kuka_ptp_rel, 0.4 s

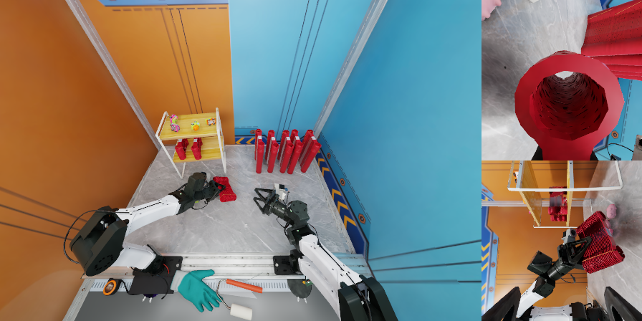R joints 14 52 8 43 -40 90, 243 -132 193, 59 81 -1, -1 0 -100, 82. L joints -34 88 44 6 14 -70, 322 36 112, 51 -64 -58, 22 -56 80, 22. Camera -54 -62 794, 64 0 -77, 0 -100 0

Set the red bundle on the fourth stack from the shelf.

R: PTP_REL {A1 12.88, A2 4.05, A3 0.68, A4 2.73, A5 13.16, A6 -0.36}
R: GRIP(82.4)
L: PTP_REL {A1 -1.07, A2 4.78, A3 -8.51, A4 38.54, A5 -3.26, A6 -13.54}
L: GRIP(0.0)
